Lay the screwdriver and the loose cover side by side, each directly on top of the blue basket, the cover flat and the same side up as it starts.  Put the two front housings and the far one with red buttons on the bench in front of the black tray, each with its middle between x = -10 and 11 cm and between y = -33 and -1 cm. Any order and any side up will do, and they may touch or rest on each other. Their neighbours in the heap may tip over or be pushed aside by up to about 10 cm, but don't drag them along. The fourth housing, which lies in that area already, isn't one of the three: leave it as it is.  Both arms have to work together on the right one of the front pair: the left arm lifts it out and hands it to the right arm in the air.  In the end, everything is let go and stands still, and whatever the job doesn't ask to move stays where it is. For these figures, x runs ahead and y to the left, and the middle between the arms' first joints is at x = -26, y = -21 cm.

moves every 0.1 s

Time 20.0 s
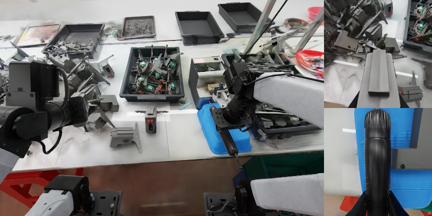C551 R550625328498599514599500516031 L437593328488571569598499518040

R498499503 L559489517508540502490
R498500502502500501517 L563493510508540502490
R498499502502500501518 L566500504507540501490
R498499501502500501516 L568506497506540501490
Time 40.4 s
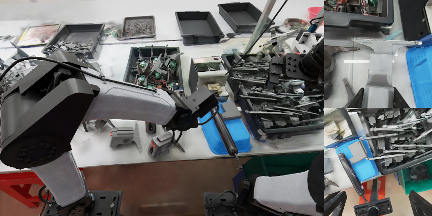C551 R579578330508596528596500472094 L514625341507580560599489504041

L499500499500500500525
L499500499500500500525
L499500499499500500523
hold
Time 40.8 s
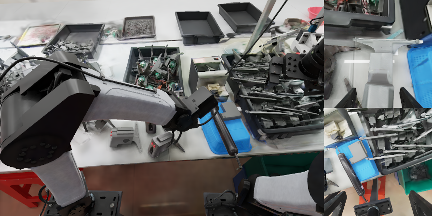C551 R579578330508596528596500472094 L514626341507580560599489504065

L500486497501501497500
L500474493502501495500
L497456489503501493500
L495444487504502492500
L475443494499508499512
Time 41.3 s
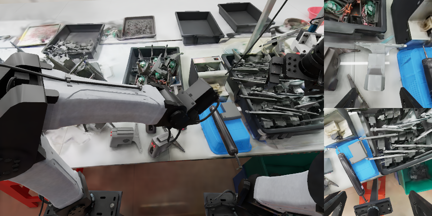C551 R579578330508596528596500472094 L514615339512577562598482502065

L458447502494515507512
L445452508488521515518
L440454511486526519512
L452466503486527519512
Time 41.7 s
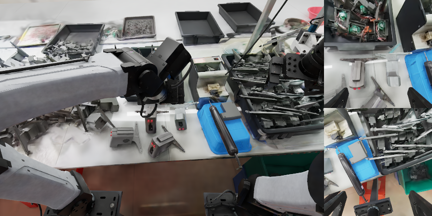C551 R579578330508596528596500472094 L497596345512581557599491492090

L462477495486526517506
L479490488489520512500
L491495488492515506500
L498498491495510502500
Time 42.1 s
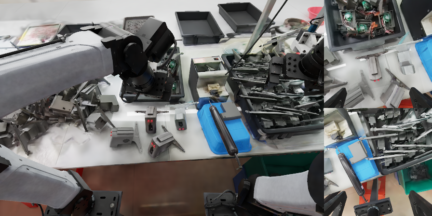C551 R579578330508596528596500472094 L489593343510588547597502476094

L500496495497506500500
L501494498498504499500
L501493499499503498500
L501493501
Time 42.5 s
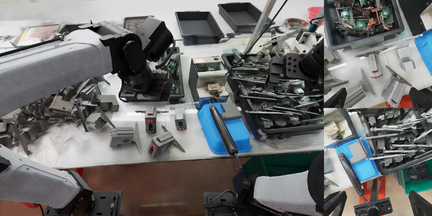C551 R579578330508596528596500472094 L489593342511589544596502473094

L501495501
L501496500
L501497500
L500497500
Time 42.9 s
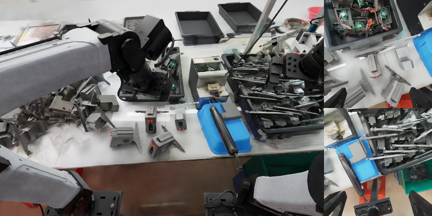C551 R579578330508596528596500472094 L489592342512589544596501471094

L500498501
hold
hold
hold
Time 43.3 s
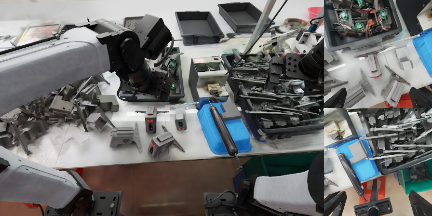C551 R579578330508596528596500472094 L489592342513589544596501471094

hold
hold
hold
hold
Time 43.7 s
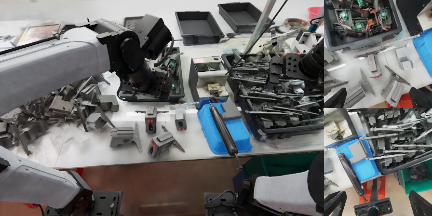C551 R579578330508596528596500472094 L489592342513589544596501471094

hold
hold
hold
hold
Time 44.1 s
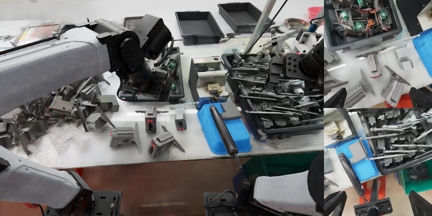C551 R579578330508596528596500472094 L489592342513589544596501471094

hold
hold
hold
hold
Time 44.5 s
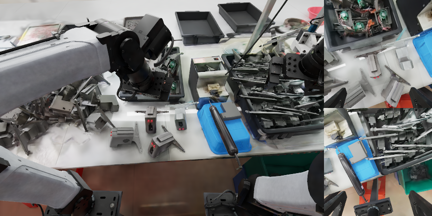C551 R579578330508596528596500472094 L489592342513589544596501471094

done
